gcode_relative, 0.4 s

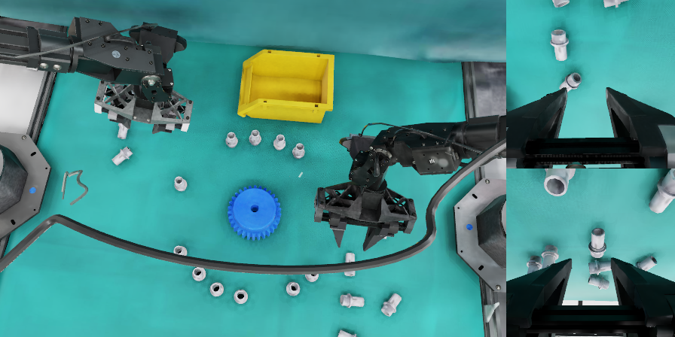R -48 -182 63, -44 1 -90, -2 -100 0, 38. L 121 205 85, 3 27 -96, -1 -96 -27, 38. Camera -214 -18 801, 36 2 -93, 10 -100 1

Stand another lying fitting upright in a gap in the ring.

T1 G91 G1 X-2.6 Y-1.4 Z-8.3 A0.2 B0.5 C-0.6 S38.3
T2 G91 G1 X78.4 Y44.7 Z-16.5 A-12.4 B8.9 C17.8 S37.7
